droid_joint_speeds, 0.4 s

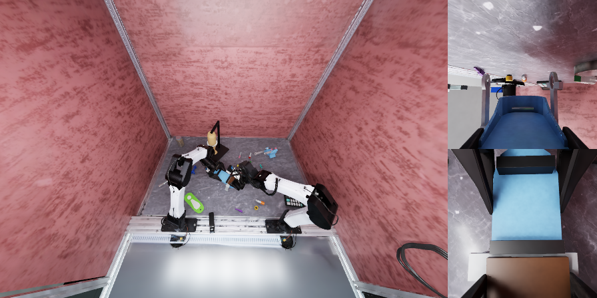R joints 46 83 52 -21 -10 -11, 238 -15 119, 29 55 -78, 88 -48 -2, 67. L joints -21 118 86 -70 53 -76, 277 57 105, -40 -70 -59, 87 -48 -2, 68. Camera -130 52 873, 64 0 -77, 1 -100 1

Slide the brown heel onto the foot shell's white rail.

[0.06, 0.01, -0.02, 0.03, 0.05, 0.04, 0.72, 0.01, 0.01, 0.00, -0.01, 0.00, 0.01, 0.71]
